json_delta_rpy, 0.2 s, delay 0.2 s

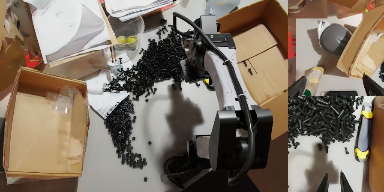R 212 -347 104, 15 -3 -99, -27 -96 -1, 17. L 269 274 304, 43 -2 -90, -1 -100 2, 92. Camera -14 -18 932, 29 -19 -94, -55 -84 0

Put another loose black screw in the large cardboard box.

{"right": {"position": {"x": 1.0, "y": 2.5, "z": -13.5}, "rotation": {"roll": 0.0, "pitch": 0.0, "yaw": -0.1}}}
